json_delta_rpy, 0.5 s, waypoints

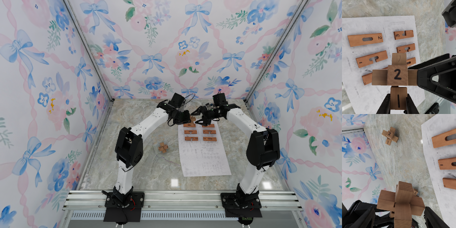R 416 -81 178, 20 78 -59, -31 -52 -80, 63. L 393 -41 177, 22 -61 -76, -18 -79 59, 18. Camera -123 67 879, 63 0 -78, 0 -100 1

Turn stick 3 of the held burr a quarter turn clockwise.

{"right": {"position": {"x": -0.1, "y": -0.3, "z": -3.8}, "rotation": {"roll": -0.3, "pitch": 0.5, "yaw": -0.4}, "grip": 0.65}, "left": {"rotation": {"roll": 0.0, "pitch": -0.1, "yaw": 0.0}, "grip": 0.05}}
